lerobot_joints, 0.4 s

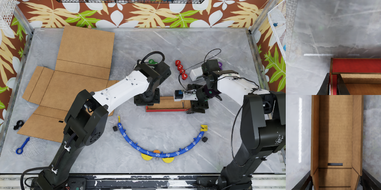R joints 6 109 66 -43 -24 -86, 333 -202 15, 0 41 -91, 100 4 2, 77. L joints -44 137 115 -67 0 -45, 330 -23 21, 0 -1 -100, 1 -100 1, 8. Camera -4 -2 854, 41 -1 -91, -1 -100 0
{"right_j1.pos": 5.8, "right_j2.pos": 109.4, "right_j3.pos": 66.3, "right_j4.pos": -43.0, "right_j5.pos": -23.7, "right_j6.pos": -86.0, "right_grip.pos": 83, "left_j1.pos": -44.3, "left_j2.pos": 137.3, "left_j3.pos": 114.9, "left_j4.pos": -67.1, "left_j5.pos": 0.0, "left_j6.pos": -45.1, "left_grip.pos": 9}

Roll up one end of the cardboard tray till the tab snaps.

{"right_j1.pos": 6.9, "right_j2.pos": 107.1, "right_j3.pos": 67.5, "right_j4.pos": -46.1, "right_j5.pos": -19.0, "right_j6.pos": -83.4, "right_grip.pos": 83, "left_j1.pos": -44.3, "left_j2.pos": 137.3, "left_j3.pos": 114.9, "left_j4.pos": -67.1, "left_j5.pos": 0.0, "left_j6.pos": -45.1, "left_grip.pos": 0}
